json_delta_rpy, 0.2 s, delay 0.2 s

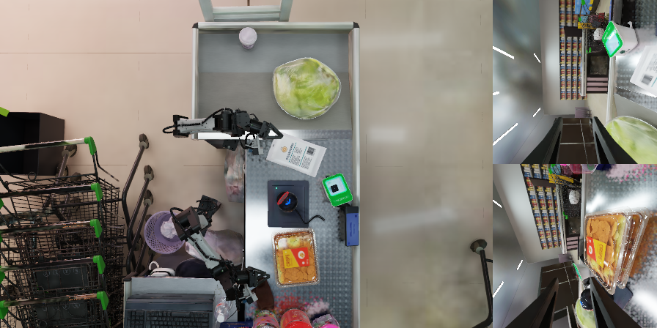R 359 -336 226, 89 34 -31, -30 -10 -95, 44. L 209 247 275, 100 0 -5, -5 -2 -100, 42. Camera 159 61 1976, -3 2 -100, 94 35 -2

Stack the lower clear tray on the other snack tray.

{"right": {"position": {"x": 0.2, "y": 0.1, "z": -0.3}, "grip": 0.48}, "left": {"position": {"x": 0.1, "y": -0.3, "z": -0.1}, "grip": 0.45}}
